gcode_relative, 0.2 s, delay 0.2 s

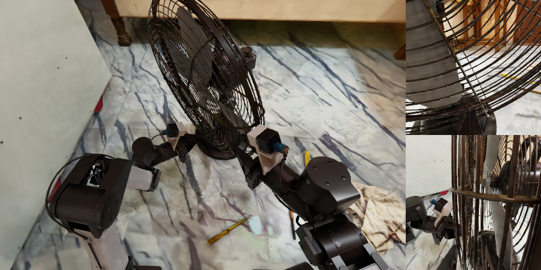R 285 -73 325, 77 62 -15, 64 -76 12, 32. L 401 27 162, 44 -89 7, -90 -44 -2, 0. Camera 61 0 715, 53 3 -85, 3 -100 -2

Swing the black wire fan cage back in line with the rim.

T1 G91 G1 X0.0 Y0.0 Z0.0 A-0.3 B0.3 C0.2 S24.6
T2 G91 G1 X0.0 Y-0.5 Z-0.2
